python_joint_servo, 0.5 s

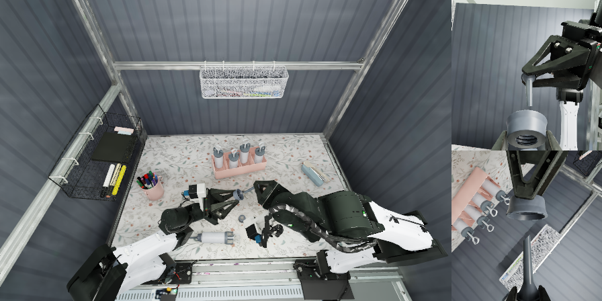R joints 88 77 105 -70 49 -88, 144 -25 421, 78 44 -45, 6 66 75, 19. L joints -42 61 18 79 35 -29, 143 46 360, 10 -86 49, -99 -6 9, 31. Camera -127 74 900, 64 -1 -77, -2 -100 0
right.servo_j([1.527, 1.350, 1.825, -1.227, 0.850, -1.542])
right.gripper.move(0.019)
left.servo_j([-0.724, 1.062, 0.313, 1.380, 0.616, -0.512])
left.gripper.move(0.031)

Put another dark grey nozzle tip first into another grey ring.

right.servo_j([1.532, 1.386, 1.796, -1.177, 0.849, -1.538])
right.gripper.move(0.005)
left.gripper.move(0.020)
